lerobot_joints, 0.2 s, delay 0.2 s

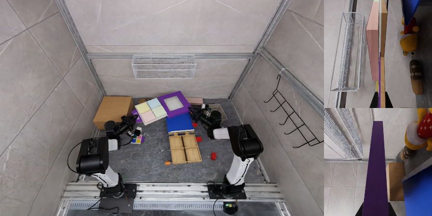R joints 9 109 46 64 -38 91, 460 -130 188, 68 73 0, 0 1 -100, 23. L joints 8 94 28 65 51 91, 393 229 194, 74 -68 0, 0 0 -100, 4. Camera -122 54 892, 65 1 -76, 1 -100 0
{"right_j1.pos": 8.6, "right_j2.pos": 109.4, "right_j3.pos": 46.3, "right_j4.pos": 63.7, "right_j5.pos": -38.1, "right_j6.pos": 90.7, "right_grip.pos": 25, "left_j1.pos": 8.1, "left_j2.pos": 93.9, "left_j3.pos": 28.3, "left_j4.pos": 64.7, "left_j5.pos": 50.9, "left_j6.pos": 90.8, "left_grip.pos": 4}

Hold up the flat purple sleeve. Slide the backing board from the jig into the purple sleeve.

{"right_j1.pos": 9.3, "right_j2.pos": 108.3, "right_j3.pos": 49.2, "right_j4.pos": 60.9, "right_j5.pos": -37.5, "right_j6.pos": 90.3, "right_grip.pos": 0, "left_j1.pos": 8.1, "left_j2.pos": 93.8, "left_j3.pos": 28.3, "left_j4.pos": 64.7, "left_j5.pos": 50.9, "left_j6.pos": 90.8, "left_grip.pos": 0}
